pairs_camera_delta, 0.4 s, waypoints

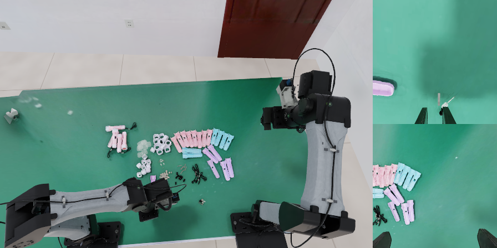R 299 -13 695, -4 8 100, 100 -3 5, 92. L -133 325 810, 6 50 86, 25 83 -50, 17. Camera 900, 0 -52 -85

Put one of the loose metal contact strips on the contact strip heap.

R: position x=+0 y=+0 z=+0 | L: position x=-4 y=+6 z=+3 rotation rx=-0.4 ry=-0.9 rz=+0.3 grip=+1
